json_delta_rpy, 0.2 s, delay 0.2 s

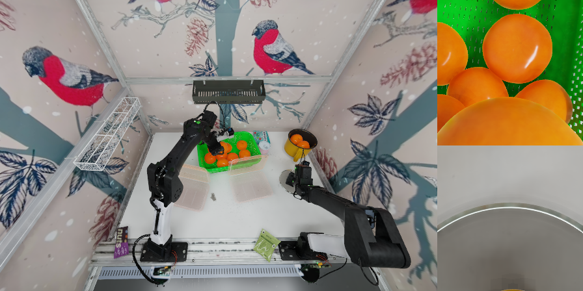R 329 -373 46, 61 -33 -72, -47 -88 1, 44. L 442 54 194, 23 -41 -88, -94 -33 -9, 71. Camera -50 58 804, 64 0 -77, -1 -100 -1

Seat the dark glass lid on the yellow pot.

{"left": {"position": {"x": 0.3, "y": 0.0, "z": 0.2}, "rotation": {"roll": 0.0, "pitch": 0.0, "yaw": 0.2}, "grip": 0.69}}
